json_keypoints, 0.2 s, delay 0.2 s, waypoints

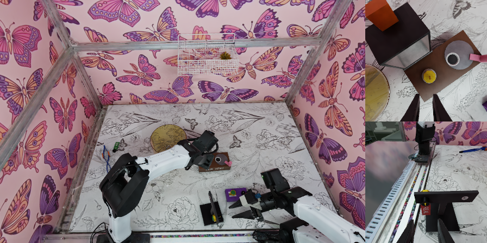R 85 -110 118, -17 93 -32, 99 17 -2, 29. L 315 -18 101, 42 -25 -87, -51 -86 1, 17. Camera -117 66 887, 64 0 -77, -2 -100 -2
{"right": {"points": [105.1, -221.3, 156.9, 61.0, -113.6, 118.8, 109.2, -105.4, 117.7]}, "left": {"points": [265.4, 12.4, 205.5, 305.9, -34.1, 100.9, 325.1, -1.9, 100.7]}}

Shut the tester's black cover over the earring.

{"right": {"points": [104.4, -221.8, 157.4, 60.3, -114.1, 118.8, 109.9, -106.1, 117.4]}, "left": {"points": [259.7, 9.8, 224.2, 304.1, -38.9, 122.0, 323.7, -6.0, 122.0]}}
